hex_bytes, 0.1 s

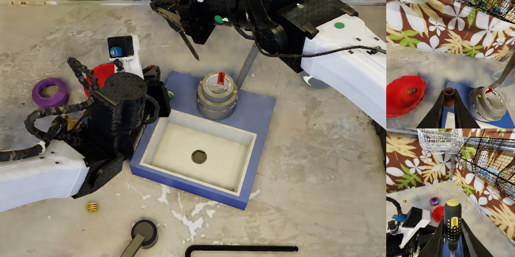R -44 407 444, -81 35 46, 46 -8 88, 27. L -75 553 416, 20 32 93, 96 -24 -13, 17. Camera 696, 0 88 48, 100 0 0

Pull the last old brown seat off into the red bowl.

800800800800800800FFF7FB7618297EC73D86AFFF
